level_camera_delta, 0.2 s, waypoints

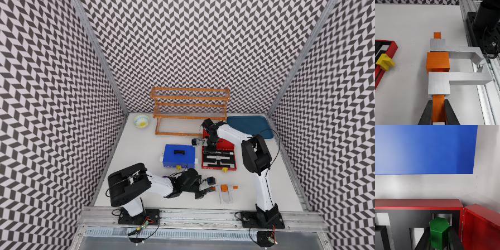R 112 864 506, -19 98 0, 6 1 100, 21. L 116 836 261, 87 50 5, 5 1 -100, 14. Camera 908, -1 77 64, 100 1 0

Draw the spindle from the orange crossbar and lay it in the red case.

R499498502502501501489 L494542507500493500487
